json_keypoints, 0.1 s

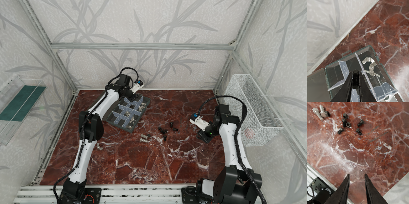R 258 -310 154, 27 27 -93, 69 -72 -1, 31. L 583 54 108, 48 -42 -77, -76 -64 -12, 13. Camera -118 -62 888, 64 0 -77, 0 -100 0
{"right": {"points": [226.2, -342.3, 265.2, 240.6, -292.2, 154.2, 276.0, -328.8, 153.9]}, "left": {"points": [525.6, 105.3, 200.0, 570.9, 43.9, 105.9, 595.8, 64.8, 110.0]}}

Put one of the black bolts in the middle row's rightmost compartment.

{"right": {"points": [226.4, -342.2, 265.1, 240.8, -292.2, 154.0, 276.1, -328.8, 153.8]}, "left": {"points": [549.6, 111.9, 191.4, 609.5, 49.2, 107.8, 624.1, 62.7, 110.5]}}
